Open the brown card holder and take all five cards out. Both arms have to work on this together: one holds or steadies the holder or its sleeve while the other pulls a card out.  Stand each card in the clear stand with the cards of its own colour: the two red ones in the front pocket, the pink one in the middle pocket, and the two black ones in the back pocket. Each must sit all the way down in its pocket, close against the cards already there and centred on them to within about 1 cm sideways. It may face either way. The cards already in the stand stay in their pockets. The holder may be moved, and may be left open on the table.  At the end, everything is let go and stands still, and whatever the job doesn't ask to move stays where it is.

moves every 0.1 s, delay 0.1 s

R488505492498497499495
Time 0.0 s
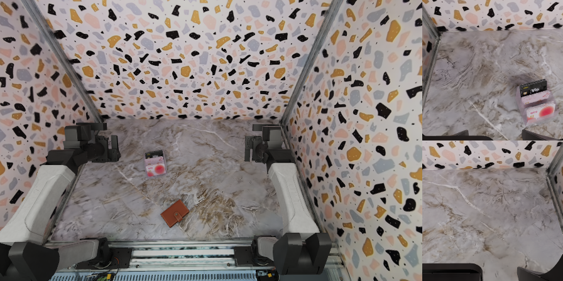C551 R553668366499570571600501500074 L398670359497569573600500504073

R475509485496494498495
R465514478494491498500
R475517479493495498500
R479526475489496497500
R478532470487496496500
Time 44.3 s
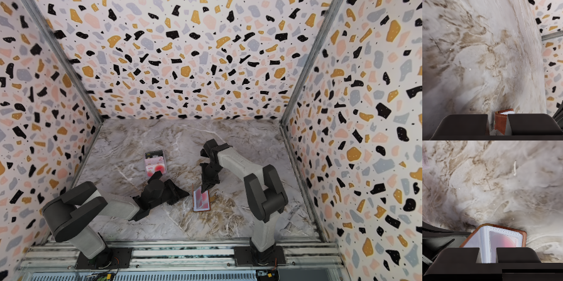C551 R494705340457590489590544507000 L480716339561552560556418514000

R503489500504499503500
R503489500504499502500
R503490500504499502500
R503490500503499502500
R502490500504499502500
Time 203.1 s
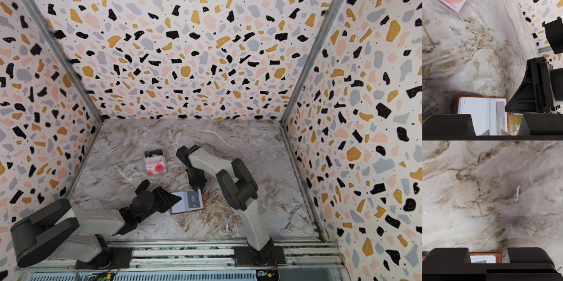C551 R491717346506600500597494522011 L471712331554548569554418516015

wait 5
L506505502
L513508504
L512507504
L515501504502500498500
L513502503
L511502503
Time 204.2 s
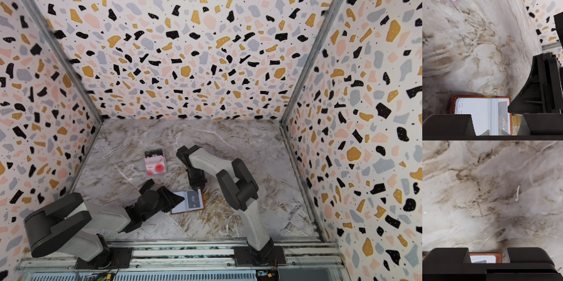C551 R491717346506600500597494522011 L475715332554550567556419516015

L509502503
L508500504502497498500
L509500505502497498500
L509499505502497498500
L508500505501497498500
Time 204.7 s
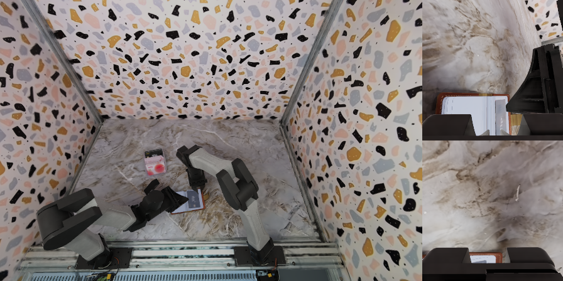C551 R491717346506600500597494522011 L479716332556550566556418515015

L507502505501496499500
L503504504500496500500
L500504503500496500500
L500504503500496500500
L500504503500496500500
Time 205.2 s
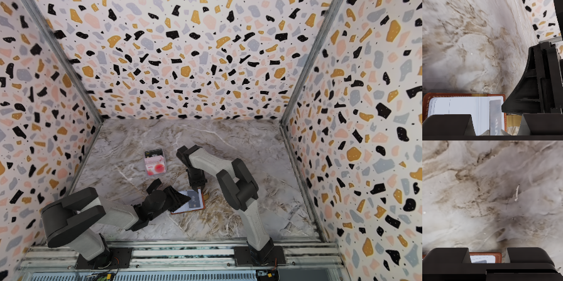C551 R491717346506600500597494522011 L482716333556549567555417514015

L500504503500496500500
L500504503501497501500
L500504503501497501500
L500504503501497501500
L502503504500497501500
L504502504500497500500
L503502504501497501500
L503502504501497501500
L503502504501497501500
L503502504500497500500
L502502504500497500500
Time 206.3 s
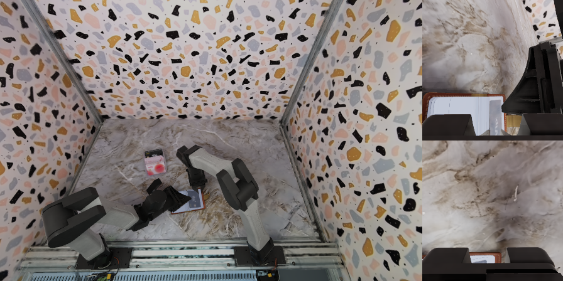C551 R492717346507600501597493522011 L482716333556549567555418515015

L502502503500497500500
L502502503500497500500
L502502503500497500500
L502502503500497500486
L502502503500497500486
R498501499 L504498504501497499500
R498501499 L505497504502498498500
R498501499 L505497504502498498500
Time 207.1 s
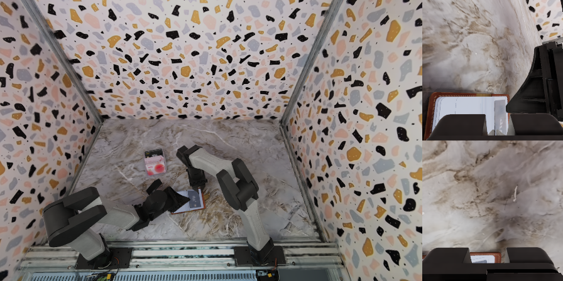C551 R492717346507600501597493522011 L481717333555551567556419516002

R498501499 L505497504502498498500
R498501499 L505497504502498498499
R498501499 L505497504502498498499
R500501499 L505497504502498498499
R501502500 L505497504502498498499
R503502500 L500498503502498498499
R504502500 L496500502502498498499
R503502499 L490500500501498498499
R503502499 L483500498501498498499
R503502499 L477500496
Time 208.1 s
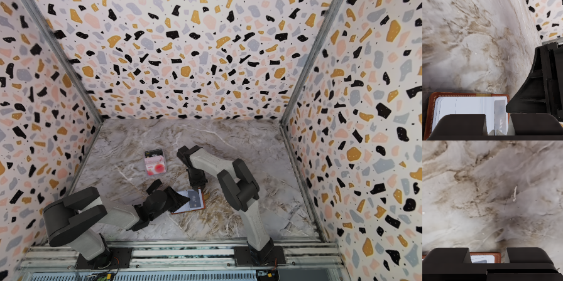C551 R492717346506600501597494522011 L481717333555550567556418516002

R504502499 L472500494
R504502499 L468499493
R505502499 L468500492
R505502499 L469500491
R506502499 L471500490
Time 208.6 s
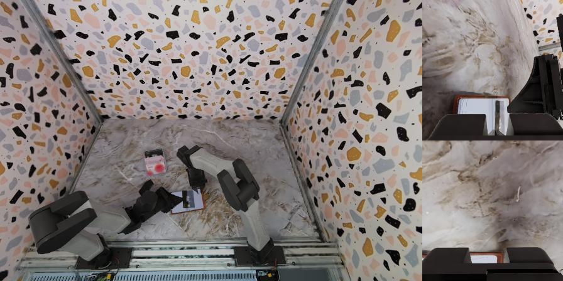C551 R491717346504600501598496522011 L473715332555548568553416515001

R506502499498500498500 L474498489
R507502499498500497500 L476496489499500503500
R505502499498500497500 L481493489498500504500
R504502499498500497500 L484493489497501504500
R503502499498500497500 L487499490496501504500
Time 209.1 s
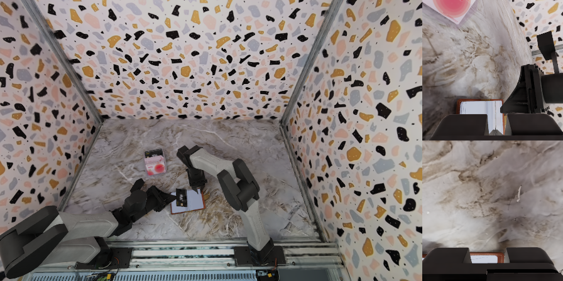C551 R491717346504600501598496522011 L467708332556544570551415513000

R503502499498500497500 L490501493496500504500
R502502498498500497500 L494499496496500504500
R502502498498500497500 L497494498498500502500
R502502499498500497500 L499489500
R502502499498500497500 L499489500
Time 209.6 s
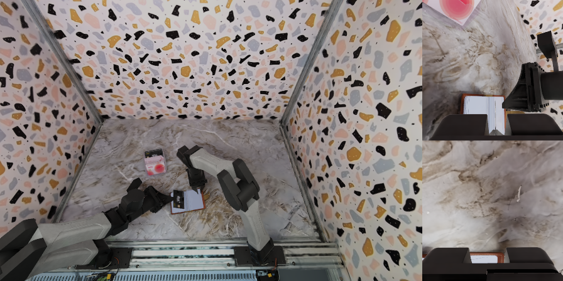C551 R491717346504600501598496522011 L465706329555549568554417516000

R501502499498500497500 L499490500
R501502499498500497500 L500489500
R501502499498500497500 L500491500
R501502499498500497500 L499494500
R502502499498500497500 L499496500
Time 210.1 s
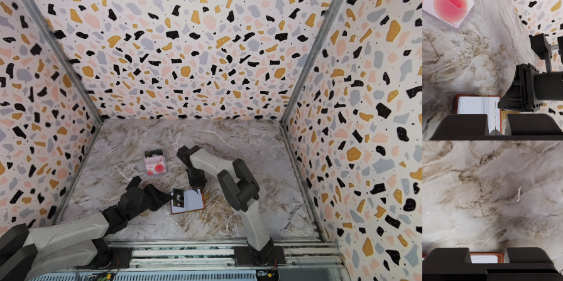C551 R491717346504600501598496522011 L465703330554549568555418516000

R501502499 L499496500
R501502499 L500495501
R501502499 L500494502
R501502499 L500493502
R501502499 L500493501
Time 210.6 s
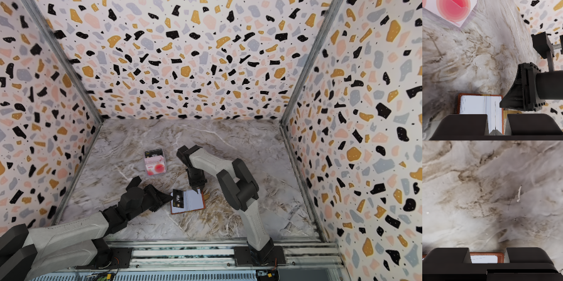C551 R491717346504600500597496522011 L465704329554551567555418517000

R502502499 L500493501
R501502499 L500493502
R501502499 L500493502
R501502499 L501493501
R501502499 L501493501
R501502499 L501493502
R501502499 L500493502
R501502499 L500493502
R501502499 L500493502
R501502500 L500494502
R501502499 L501493501
R501502499 L501493501
R501502499 L500494501
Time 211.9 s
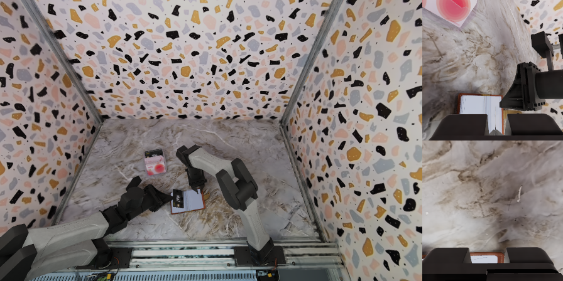C551 R491717346506600500597495522011 L465704329554551567555419517000

R501502499 L500494502
R501502499 L500494502
R501502499 L500493502
R501502499 L500494502
R501502499 L501494501
R501491499 L492487510505506503500
R501480499 L484480520507512507500
R503471499 L477473528510517510500
R505463499 L478472524511522511500
R517460496500500501508 L481480515510526513500
R529457493500500501508 L482490509507527515500
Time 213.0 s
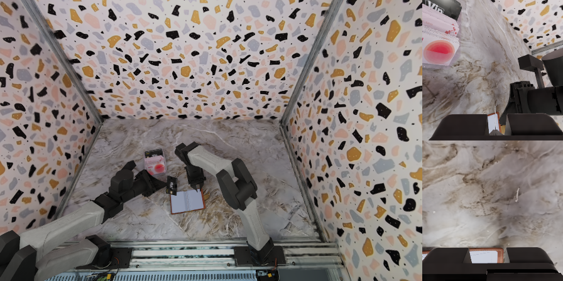C551 R490713347506600499597494522013 L456694342556548567563422503000

R530460492 L487499502503522513500
R538458492501500502506 L488499501503521512500
R543460491501499501506 L486497504504520511500
R543465489 L484495507504518510500
R545465489500498501507 L482492511505517510500
